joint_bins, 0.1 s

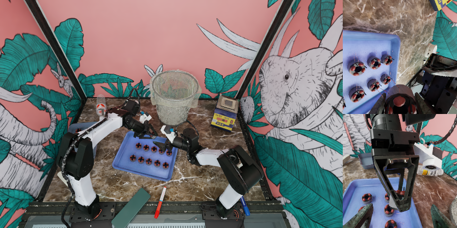R joints 34 95 38 46 -31 -10, 321 10 166, 42 89 -17, 91 -42 6, 80. L joints -27 107 85 -50 45 -26, 330 39 156, -7 -74 -66, -4 -66 75, 35. Camera -125 -23 900, 63 -4 -77, -1 -100 4

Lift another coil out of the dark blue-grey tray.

128 128 128 128 128 128 226 127 128 127 129 128 127 62
